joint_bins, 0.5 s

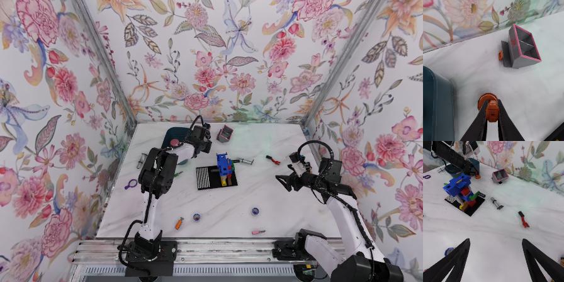R joints -14 55 40 -33 -40 -37, 271 -257 184, 64 51 -57, 62 -78 -1, 84. L joints -22 123 83 -4 1 0, 520 93 71, 67 -27 -69, -38 -93 0, 16. Camera -124 71 882, 63 -1 -77, 0 -100 1

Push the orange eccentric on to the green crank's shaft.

128 128 128 128 128 128 229 128 128 128 128 128 128 0
